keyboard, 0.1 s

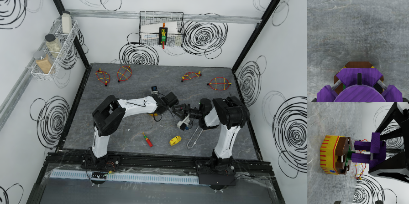R 135 844 496, -94 18 29, -17 -98 6, 35. L 18 827 525, -15 76 64, 97 0 23, 77. Camera 930, 1 84 55, 100 -1 0

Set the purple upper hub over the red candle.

L> f1 w3 x41
